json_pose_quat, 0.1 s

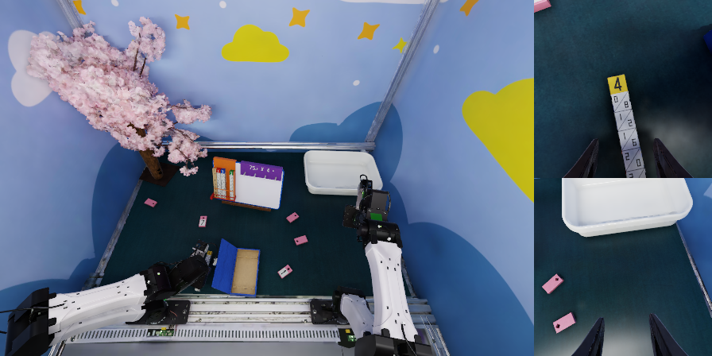R 265 -357 212, 65 -13 -75, -21 -98 -1, 39. L 142 182 20, 52 -19 -83, -37 -93 -2, 49. Camera -135 -51 894, 63 -1 -78, 0 -100 1
{"right": {"position": [0.265, -0.357, 0.212], "rotation": [0.033, 0.930, -0.098, 0.353], "gripper": 0.039}, "left": {"position": [0.142, 0.182, 0.020], "rotation": [0.046, 0.940, -0.182, 0.285], "gripper": 0.049}}

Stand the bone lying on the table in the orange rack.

{"right": {"gripper": 0.040}, "left": {"position": [0.140, 0.178, 0.021], "rotation": [0.058, 0.939, -0.186, 0.282], "gripper": 0.050}}
